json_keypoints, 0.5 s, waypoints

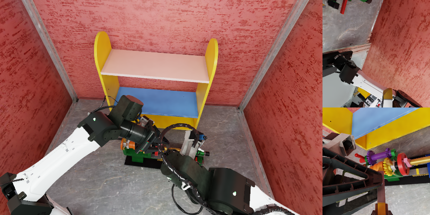R 193 -66 366, 75 34 -56, -5 -83 -56, 11. L 232 -47 353, -2 -84 -55, 37 -52 77, 28. Camera -60 -33 882, 66 0 -75, 4 -100 3
{"right": {"points": [102.9, -106.7, 434.1, 194.0, -53.1, 375.2, 192.5, -79.0, 357.6]}, "left": {"points": [234.6, 53.2, 418.5, 241.0, -59.3, 371.0, 223.2, -34.8, 334.3]}}

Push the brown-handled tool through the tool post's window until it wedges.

{"right": {"points": [102.6, -104.3, 421.0, 199.1, -60.6, 363.9, 198.4, -77.4, 353.2]}, "left": {"points": [234.7, 66.8, 429.5, 241.0, -46.0, 382.4, 223.3, -21.4, 345.4]}}
